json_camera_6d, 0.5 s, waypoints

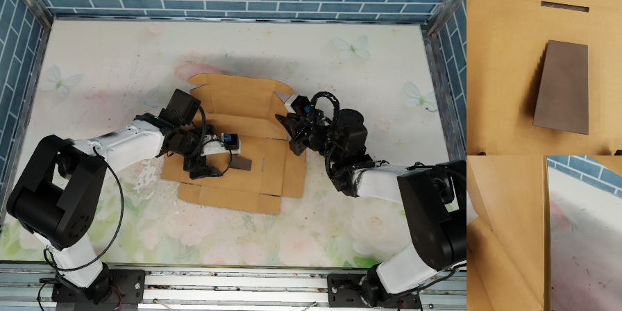R 114 -92 835, -70 -49 52, 67 -71 22, 2. L -38 9 877, 58 28 76, 2 93 -37, 79. Camera 839, 0 -36 -93
{"right": {"position": [0.114, -0.092, 0.835], "rotation": [-0.264, -0.497, -0.827, 0.666, -0.714, 0.217], "gripper": 0.002}, "left": {"position": [-0.038, 0.009, 0.877], "rotation": [0.812, -0.230, -0.536, 0.023, 0.931, -0.365], "gripper": 0.079}}

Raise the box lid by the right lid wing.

{"right": {"position": [0.104, -0.107, 0.847], "rotation": [-0.288, -0.472, -0.833, 0.552, -0.793, 0.259], "gripper": 0.000}, "left": {"position": [-0.017, 0.002, 0.865], "rotation": [0.772, -0.236, -0.591, 0.009, 0.933, -0.361], "gripper": 0.080}}
